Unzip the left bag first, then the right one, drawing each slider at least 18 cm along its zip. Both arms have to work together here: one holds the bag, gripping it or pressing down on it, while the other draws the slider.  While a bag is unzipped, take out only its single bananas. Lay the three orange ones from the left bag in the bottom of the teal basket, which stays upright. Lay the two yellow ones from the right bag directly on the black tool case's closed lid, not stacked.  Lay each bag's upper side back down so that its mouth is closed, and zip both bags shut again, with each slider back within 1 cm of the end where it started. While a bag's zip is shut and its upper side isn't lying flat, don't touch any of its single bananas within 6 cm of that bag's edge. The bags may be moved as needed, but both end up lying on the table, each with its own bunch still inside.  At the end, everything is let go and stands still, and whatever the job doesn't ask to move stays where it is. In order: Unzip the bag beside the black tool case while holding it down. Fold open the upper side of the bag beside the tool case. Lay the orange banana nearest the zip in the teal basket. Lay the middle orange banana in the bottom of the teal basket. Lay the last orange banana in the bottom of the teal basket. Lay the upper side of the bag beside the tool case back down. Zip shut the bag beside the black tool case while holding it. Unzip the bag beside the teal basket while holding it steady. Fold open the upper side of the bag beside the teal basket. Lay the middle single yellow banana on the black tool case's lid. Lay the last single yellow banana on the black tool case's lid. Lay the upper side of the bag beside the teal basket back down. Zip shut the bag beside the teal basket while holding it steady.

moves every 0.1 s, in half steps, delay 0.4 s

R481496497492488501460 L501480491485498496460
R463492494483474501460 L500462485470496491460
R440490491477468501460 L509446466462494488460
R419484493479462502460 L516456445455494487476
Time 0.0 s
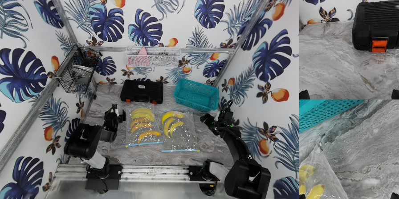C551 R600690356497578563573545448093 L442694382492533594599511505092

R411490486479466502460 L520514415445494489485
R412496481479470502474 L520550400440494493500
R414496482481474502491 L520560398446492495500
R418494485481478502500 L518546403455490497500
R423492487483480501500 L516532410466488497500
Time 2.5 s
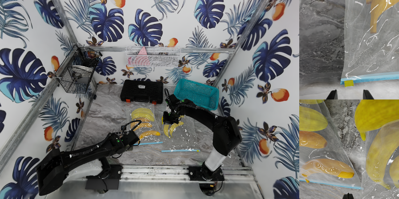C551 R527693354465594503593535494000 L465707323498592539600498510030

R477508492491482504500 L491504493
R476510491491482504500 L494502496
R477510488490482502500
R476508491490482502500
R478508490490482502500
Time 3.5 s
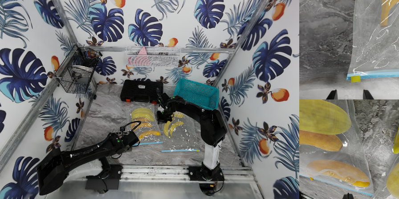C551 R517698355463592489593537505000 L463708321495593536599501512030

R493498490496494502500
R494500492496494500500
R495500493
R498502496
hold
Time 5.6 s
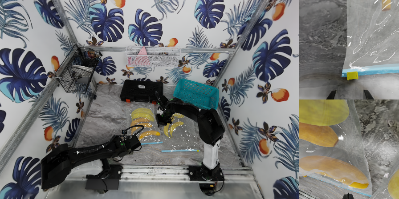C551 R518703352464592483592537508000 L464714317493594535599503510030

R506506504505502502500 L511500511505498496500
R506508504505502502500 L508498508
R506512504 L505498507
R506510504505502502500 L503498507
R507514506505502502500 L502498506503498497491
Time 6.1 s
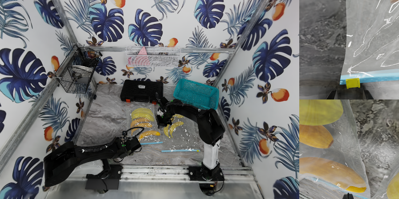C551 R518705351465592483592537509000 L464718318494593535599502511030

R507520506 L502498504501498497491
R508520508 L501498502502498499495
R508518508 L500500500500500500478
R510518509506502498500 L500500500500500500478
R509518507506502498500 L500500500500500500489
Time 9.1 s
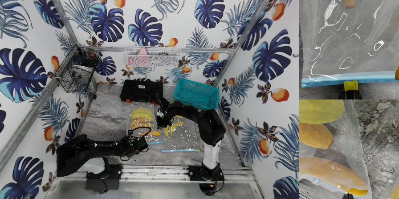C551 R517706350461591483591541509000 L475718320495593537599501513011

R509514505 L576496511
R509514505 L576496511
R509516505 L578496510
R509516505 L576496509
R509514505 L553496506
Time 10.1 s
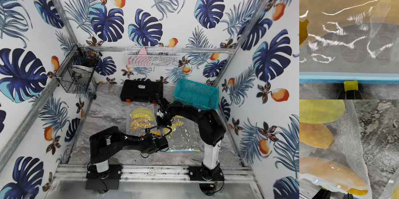C551 R517706350461591483591541509000 L501718323495593536599500513011

R509516505 L528498503
R509516505 L532498504
R509516505 L529498503
R511516506 L528498503
R511516506 L528498503
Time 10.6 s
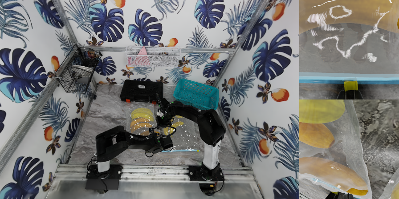C551 R517706350461591483591541509000 L508718324495593536599500513011

R509516505 L528498503
R509516505 L522498501
R509516505 L516498502
R509516505 L512498502
R510516504 L512498502
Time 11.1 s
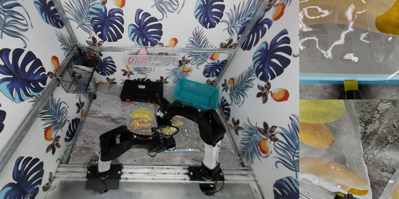C551 R517706350461591483591541509000 L511718325495593536599500513011

R510516504 L512498502
R510516504 L512498502
R509516505 L509498501
R509516505 L504498500
R509516505
R511516506
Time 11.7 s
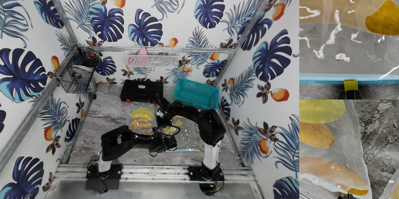C551 R517706350461591483591541509000 L513718325495593536599500513011

R511516506
R509516505
R510516504
R510492504 L500500500500502500516
R510468504 L500500500500502500516
R522460506508486492500 L500500500500500500514
R532452508514472492500 L496502502
R539446505518458492500 L496504500
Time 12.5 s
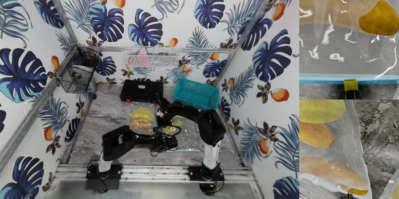C551 R517706350461591483591541509000 L514718325495593537599500513012

R547442504520452491500 L496504500
R552438500523448492500 L498476494486500497500
R552432500524444494500 L498450490475500498500
R554430499524444496540 L493442490461500495500
R553430501524444496540 L488442492450500491500
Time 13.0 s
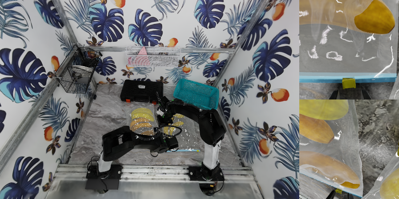C551 R520703351467593484590536523000 L515717325495592538599501511026

R554436499525444498534 L459468491451500493490
R556438498525444498508 L436492488453502496490
R556442498527444497505 L426504484457506497494
R556446498527444497500 L421508484461506495500
R558456497525444498500 L450504484470552495500
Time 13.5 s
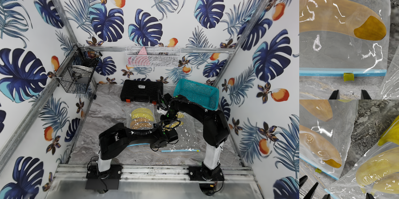C551 R528696352475596485578529555041 L514710327497597524599500513024

R559464495524444496500 L478500483479596496500
R560470494524444496500 L501496482485634496500
R557472495525444498500 L504496483490650496500
R556474500528444499500 L504496483492658497500
R554476503529444501500 L503496486492662497500
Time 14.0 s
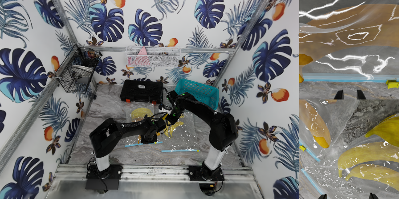C551 R537689353479598493555518582046 L500711328496600504600504506017

R550478505530444500500 L503496486492664497500
R544478507531446502500 L501496487492658497500
R531480506524458501500 L503496488494622496500
R527480508522464501500 L502496488494578496500
R525482507520466502500 L502496488496542495500
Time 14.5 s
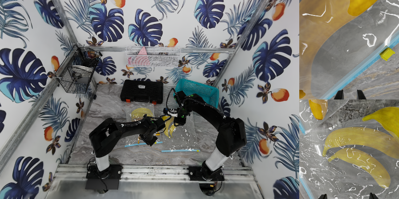C551 R547688352482598499525506597046 L500711327497600502568503427017

R527484502520470502500 L502496490496522495500
R520482502519476503500 L502496490496510495500
R516480502519476503500 L502496490496506495500
R516482502519474503500 L502496490496502495500
R520484500521472504500 L502496490496502495500
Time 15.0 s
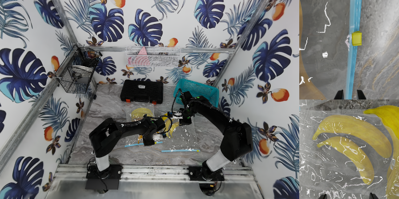C551 R553688354480598506500494600046 L500711327497600502516502401017

R515482500517476504500 L502496490496500495500
R507480501513484505500 L503498492
R500480500509490505500 L502500495
R498482496505496507500
R498484494503498507500
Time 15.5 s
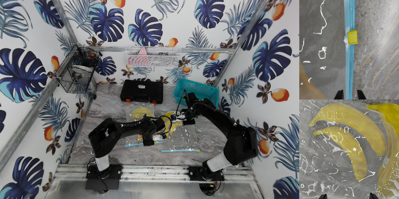C551 R557688354479597512485484598046 L500711327497600501512502401017

R499484494502500506500
R498486494
R498492494
R500498496
R500500496
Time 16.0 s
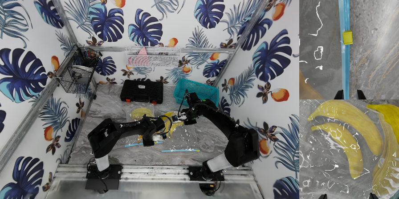C551 R558687355478596515479480596047 L500710326499600500512500401017

R500500496
hold
hold
hold
hold
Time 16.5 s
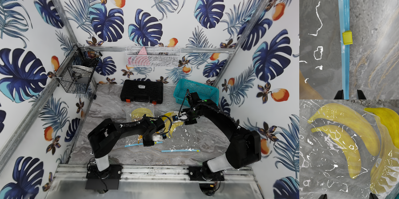C551 R557685355476596516479479595047 L500710326499600500512500401017

hold
L501510502
L501516502
L501520502
L503522503
L503524503
L503522503
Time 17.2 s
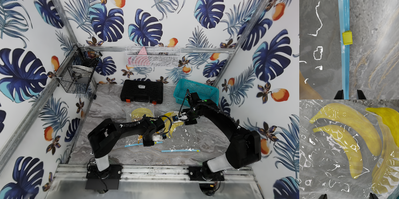C551 R557685354476596515479480596047 L500711326499600500512500401017

L501524502
L500526500
L500524500
L500522500
L500518500
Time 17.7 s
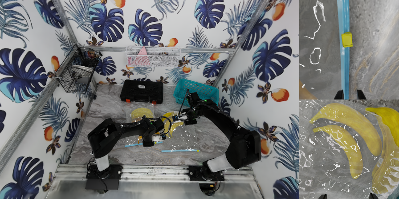C551 R557685354476596515479480596047 L500713326500600500512500401017

L498516501
L498516501
L498516501
L500514500
L498512501499500503483
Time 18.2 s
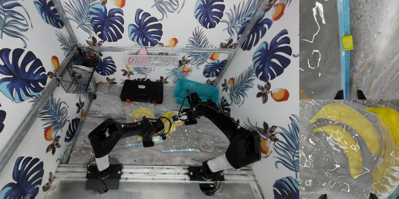C551 R557685354476596515480480596047 L500714326500600500512500401017

L499506503501500502483
L499506498498500501495
L498504496
L498504496
L498504496
L498504496
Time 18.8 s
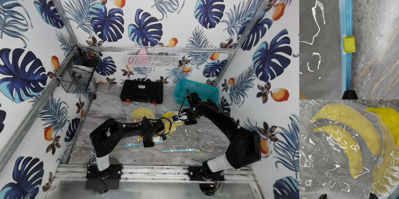C551 R557685354476596515480480596047 L500715326499600501512501401003

L498504496
L498502496
L498504496
L498502496
L498502496
L498504496
L498502496
L498502496
L498502496
L498502496
L498504496
L498504496
L497480499491500499498
L496456502484500498498
L488438498478500499498
L477426492475502498498
L468422485472502497498
L461420480472502497498
L467422479475502498498
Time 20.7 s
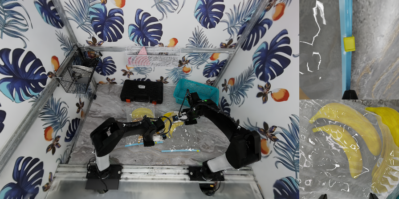C551 R557685354476596516480479596047 L501713327499600498512498401003

L474428479477502497498
L481434480478502499498
L482438484480502498498
L487452486484502498514
L490466487491502499510
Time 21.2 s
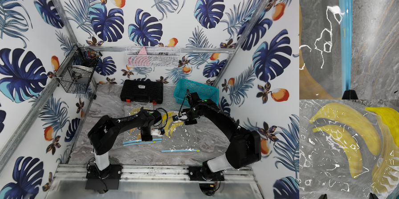C551 R557685354476596516480479596047 L497704328501599486512486402003

L491476489494502501507
L494478492
L497478493
L500500500500500500500
L500500500
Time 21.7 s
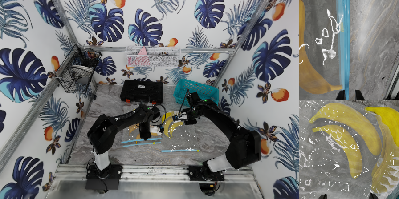C551 R557685354476596516480479596047 L496698327501597477512477403013

hold
hold
L500490500511500500500
L501478502522500500500
L499474503535500500540
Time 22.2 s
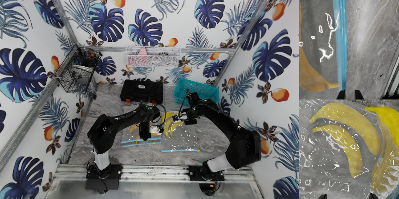C551 R557685354476596516480479596047 L495698327500597476512476404012

L500468504546500500540
L499470509553498501534
L500476515555496502512
L500482520556494504507
L499482522558492504500
L501480523559492501500
L502476525561490500500
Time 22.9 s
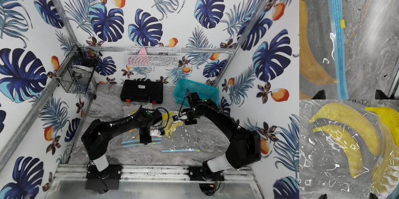C551 R557685354476596516480479596047 L496695325499600494509494401060

L501476528547490497500
L501478528535490496500
L500480526524490494500
L498482520517492495500
L498484516515494494500
